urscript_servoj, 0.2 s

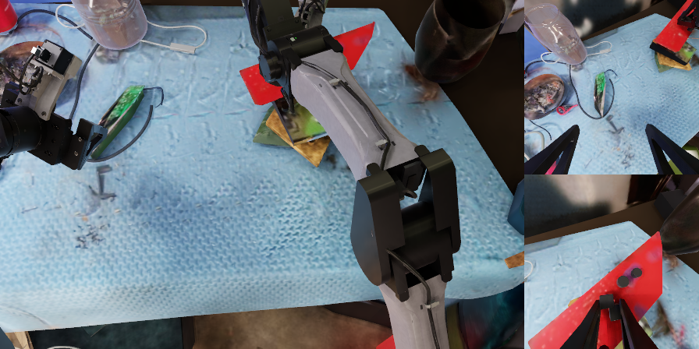R joints 23 131 119 -44 30 31, 554 -83 130, 62 -27 -74, -33 -94 7, 26. L joints 16 92 73 -36 31 36, 410 260 171, 59 -36 -72, -50 -87 2, 91. Camera -2 6 847, 44 -2 -90, 0 -100 2
servoj([0.4016, 2.2931, 2.0727, -0.7663, 0.5231, 0.5484]) # right
rq_move(182) # right
servoj([0.2788, 1.6070, 1.2680, -0.6370, 0.5410, 0.6203]) # left
rq_move(3) # left

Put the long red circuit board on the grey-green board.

servoj([0.4025, 2.2933, 2.0527, -0.7467, 0.5261, 0.5488]) # right
rq_move(255) # right
rq_move(1) # left
